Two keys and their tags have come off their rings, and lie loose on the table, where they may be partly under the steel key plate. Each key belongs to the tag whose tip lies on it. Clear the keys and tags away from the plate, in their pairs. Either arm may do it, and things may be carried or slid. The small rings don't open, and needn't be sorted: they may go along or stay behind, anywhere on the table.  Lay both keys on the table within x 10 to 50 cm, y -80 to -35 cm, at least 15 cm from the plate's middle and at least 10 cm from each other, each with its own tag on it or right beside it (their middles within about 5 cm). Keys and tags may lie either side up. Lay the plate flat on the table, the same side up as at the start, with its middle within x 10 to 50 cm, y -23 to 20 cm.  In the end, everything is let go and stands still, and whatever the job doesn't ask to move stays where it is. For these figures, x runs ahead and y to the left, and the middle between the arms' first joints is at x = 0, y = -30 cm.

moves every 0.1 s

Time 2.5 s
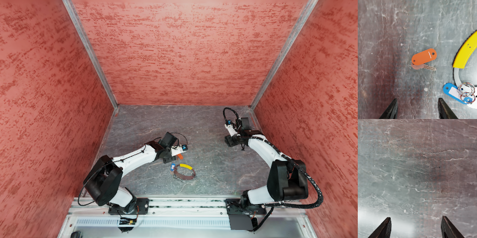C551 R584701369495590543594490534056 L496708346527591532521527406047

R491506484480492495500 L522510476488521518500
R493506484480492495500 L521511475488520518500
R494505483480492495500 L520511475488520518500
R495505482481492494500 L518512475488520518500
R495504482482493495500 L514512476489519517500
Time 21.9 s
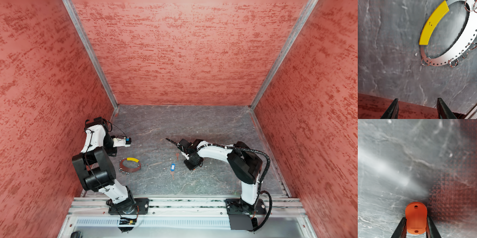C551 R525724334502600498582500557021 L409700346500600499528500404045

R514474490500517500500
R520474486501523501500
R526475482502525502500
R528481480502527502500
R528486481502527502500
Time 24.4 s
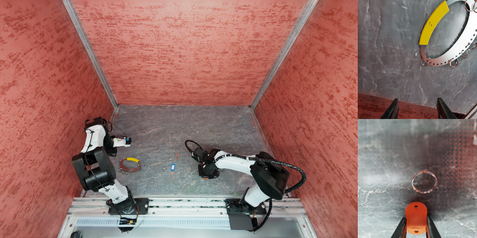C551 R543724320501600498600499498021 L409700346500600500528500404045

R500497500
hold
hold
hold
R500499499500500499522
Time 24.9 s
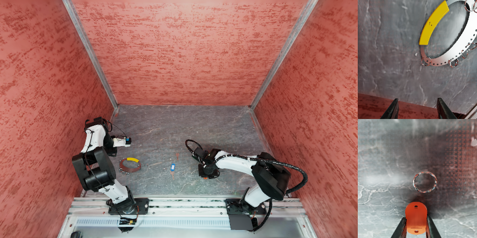C551 R543723320500600499600500498024 L409700346500600500528500404045

R501498499500500499522
R498492500499500499515
R496485502
R484481510
R472480518501499501500
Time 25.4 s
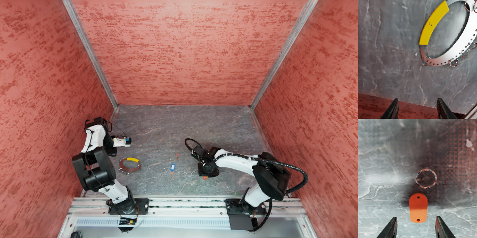C551 R541719322500600499600500497043 L409700346500600500528500404045

R465485523
R464494522
R471499517498499497500
R470500516498498497500
R468499518498499498500
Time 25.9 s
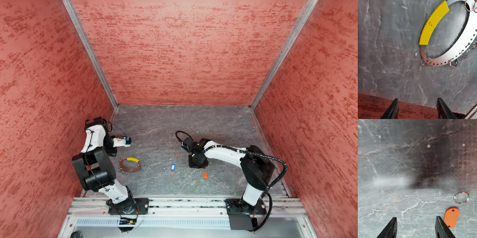C551 R528716332499600500600501498043 L409700346500600500528500404045

R468500519
R466502519498499498500
R466504518498498498500
R472504513498498498500
R473506513498499498500
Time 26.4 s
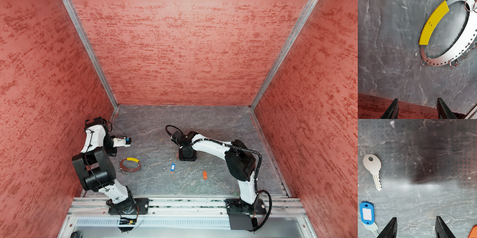C551 R515715341499600500600501499043 L409700346500600500528500404045

R474506512498499497500
R478507510498499498500
R480509508498499498500
R485510505498499497500
R483509507498499497500
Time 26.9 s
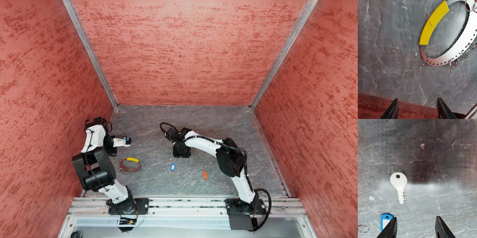C551 R507716347499600500600501500043 L409700346500600500528500404045

R484511506
R488512503498499498500
R491512501498499498500
R491512500
R492510500
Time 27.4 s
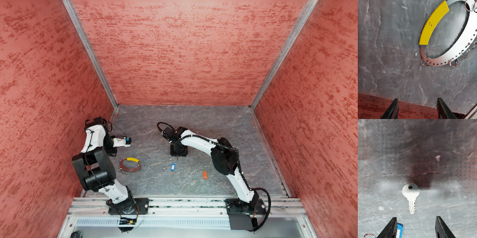C551 R503718349500600499600500500043 L409700346500600500528500404045

R493511499
R495513498
R495515498
R495514498
R495512498
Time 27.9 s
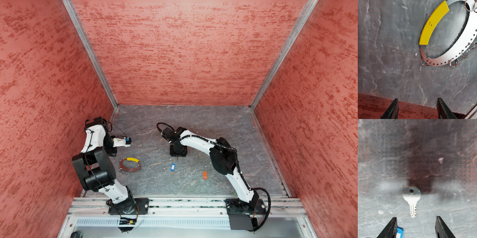C551 R503719349500600499600500500043 L409700346500600500528500404045

R495511498
R495511498
R495511498
R495511498
R496509498
R496505500
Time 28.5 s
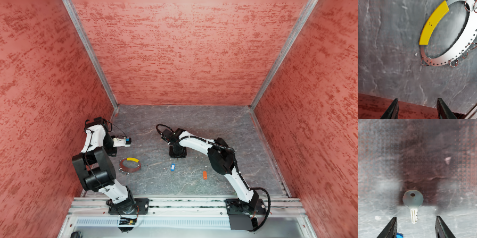C551 R502723349502600497600498501043 L409700346500600500528500404045

R497500501
R498498502
R498498502
R499498501
hold
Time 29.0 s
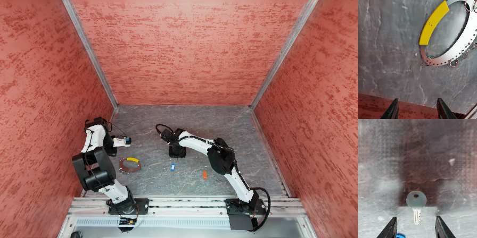C551 R502722349501600498600499501043 L409700346500600500528500404045

hold
hold
R502502498500500500495
R502504496500500500495
R503505495500500499495
R504506494500500499495
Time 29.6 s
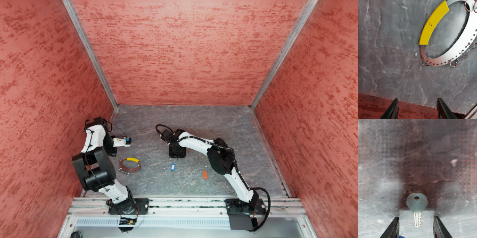C551 R501723349500600498600500501037 L409700346500600500528500404045

R503506495500500499495
R503507497500500499495
R503506498500500500495
R504506498500500499495
R505505497500500499495
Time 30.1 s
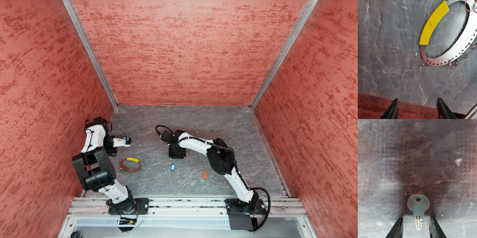C551 R501724348500600499600500501028 L409700346500600500528500404045

R505505497500500499495
R505505497499500499495
R505505497499499499495
R504505497499499499495
R503505497499499499495
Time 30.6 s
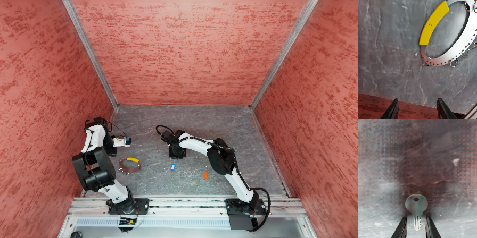C551 R502724349500600499600500501020 L409700346500600500528500404045

R503505497499500499495
R503505497499500499495
R502505497499499499495
R502505497498499499495
R502505497498499499495
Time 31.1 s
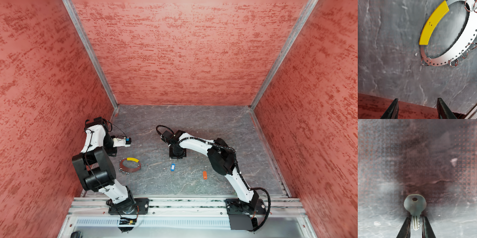C551 R502724348500600500600500501011 L409700346500600500528500404045

R502505497498499499495
R502505498499500499495
R502505498499500499495
R502505498499500499495
R502505498499499499495
R502496498499499499505
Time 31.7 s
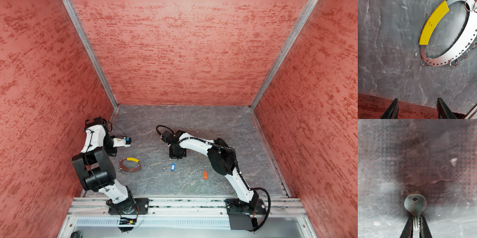C551 R502724348500600500600500501007 L409700346500600500528500404045

R502488498
R507479493
R513470488498500499500
R523467479
R531465473500501500500
